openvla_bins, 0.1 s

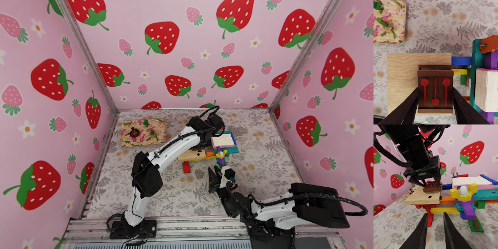R 118 203 744, -34 -73 59, 91 -11 39, 30. L 52 93 822, -7 26 96, 99 -12 10, 59. Camera 893, 0 -63 -78

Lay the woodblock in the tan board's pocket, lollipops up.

128 128 128 128 128 128 81 128 128 128 128 128 128 50
